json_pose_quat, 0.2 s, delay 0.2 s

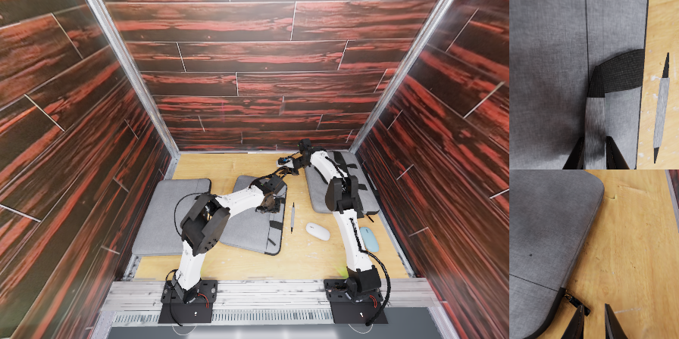R 538 -88 61, 9 73 -68, 96 12 25, 21. L 318 -25 44, 17 -28 -95, -24 -94 23, 18. Camera -46 59 801, 63 0 -78, -1 -100 -1
{"right": {"position": [0.538, -0.088, 0.061], "rotation": [0.209, -0.570, -0.718, -0.340], "gripper": 0.021}, "left": {"position": [0.318, -0.025, 0.044], "rotation": [0.130, 0.980, -0.111, 0.101], "gripper": 0.018}}

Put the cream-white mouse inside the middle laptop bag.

{"right": {"position": [0.499, -0.114, 0.075], "rotation": [0.207, -0.648, -0.674, -0.288], "gripper": 0.022}, "left": {"position": [0.315, -0.022, 0.040], "rotation": [0.122, 0.982, -0.110, 0.091], "gripper": 0.000}}
